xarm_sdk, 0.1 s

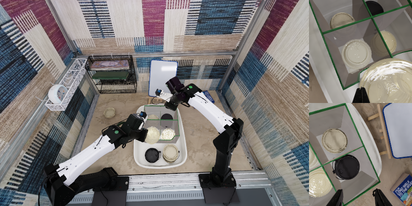R 384 -47 253, 43 26 -86, 84 -47 28, 38. L 226 107 197, 47 -38 -80, -47 -87 14, 1. Camera -138 43 891, 64 0 -77, -3 -100 -2
right.set_servo_cartesian([384.2, -46.7, 253.1, 162.2, -24.9, 68.2])
right.set_gripper_position(354)
left.set_servo_cartesian([226.4, 106.5, 197.4, 169.9, -35.8, -22.2])
left.set_gripper_position(5)

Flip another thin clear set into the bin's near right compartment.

right.set_servo_cartesian([374.1, -43.1, 287.1, 172.7, -33.3, 60.5])
right.set_gripper_position(391)
left.set_servo_cartesian([270.6, 90.6, 240.3, 152.7, -47.9, -6.2])
left.set_gripper_position(0)
